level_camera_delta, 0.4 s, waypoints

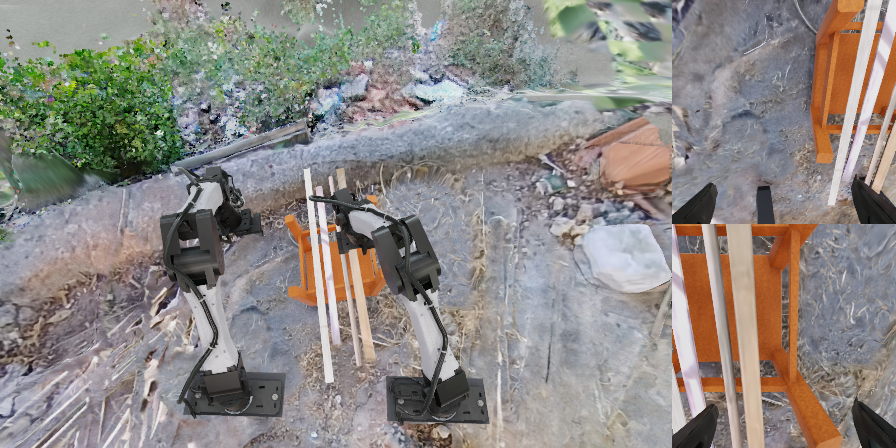R 59 1047 556, 19 96 21, 97 -21 10, 91. L -284 1001 562, 20 98 3, 97 -20 11, 91. Camera 1330, -2 86 52, 100 2 0

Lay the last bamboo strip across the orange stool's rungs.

R503486495500499500501 L500500500500500500501
